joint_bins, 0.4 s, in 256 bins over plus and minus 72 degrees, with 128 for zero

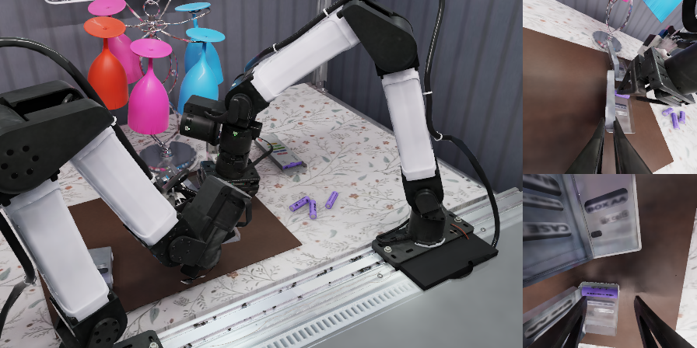R joints 51 109 70 -40 3 59, 250 -14 31, 17 12 -98, -14 -98 -15, 60. L joints -78 81 16 22 -49 -60, 182 67 61, 84 -31 -44, -13 -91 39, 9. Camera -498 322 621, 74 -42 -54, -49 -87 0

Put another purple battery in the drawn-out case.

116 99 103 122 125 83 194 128 128 128 128 128 128 13
